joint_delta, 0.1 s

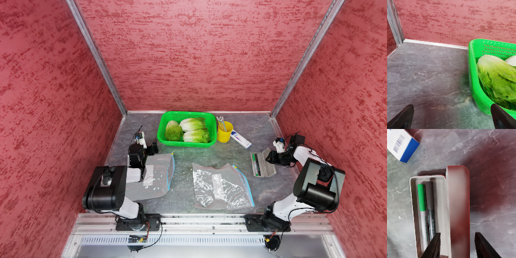R joints -27 92 54 -38 -19 -16, 308 -401 68, 35 16 -92, -10 -97 -21, 40. L joints 2 88 21 50 0 -7, 393 316 124, 95 2 -30, 6 -99 12, 93. Camera -120 49 882, 63 0 -78, 0 -100 1

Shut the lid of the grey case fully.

R500500500500500500460
